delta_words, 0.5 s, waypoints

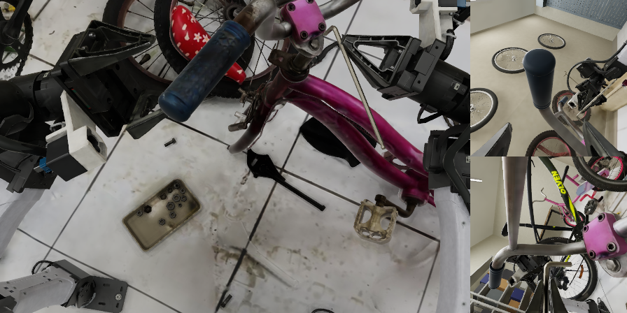R 145 432 293, -90 -15 42, 2 93 37, 5. L -74 361 210, 93 -37 -3, 34 88 -34, 72. Camera 963, 0 95 32, 100 0 0

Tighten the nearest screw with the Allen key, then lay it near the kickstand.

R left 6 down 10 away 13 tipaway 1 ccw 3 tipright 2 close 5 L right 8 up 12 tipaway 1 ccw 1 tipright 1 close 1
